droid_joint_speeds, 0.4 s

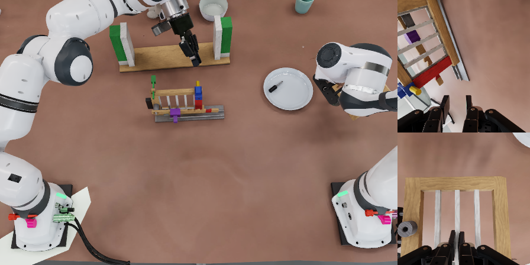R joints 40 -21 -24 -163 -62 125 -50, 355 -545 158, 20 -56 -80, 92 39 -4, 7. L joints -23 63 -20 -52 -26 88 -114, 479 11 132, -67 -36 -65, 74 -25 -63, 27. Camera -298 -1 1232, 41 1 -91, -1 -100 -1

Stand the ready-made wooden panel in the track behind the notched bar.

[0.34, 0.25, 0.38, 0.07, -0.05, -0.26, 0.35, 0.99, 0.02, -0.05, -0.03, -0.32, -0.30, 0.40, -0.44, 0.68]
